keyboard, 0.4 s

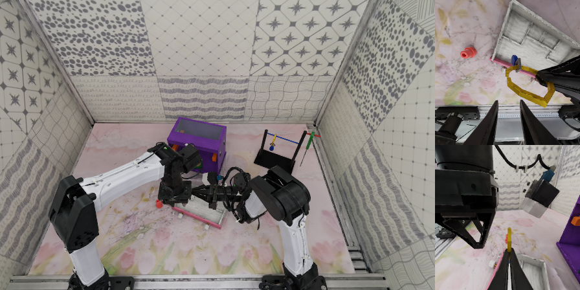R -82 762 402, -100 1 7, 7 4 100, 4. L -128 752 352, 3 100 -8, 100 -2 3, 35. Camera 884, 0 78 63, 100 -1 0

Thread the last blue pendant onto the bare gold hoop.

R> w1 x4 L> d1 r3 s5
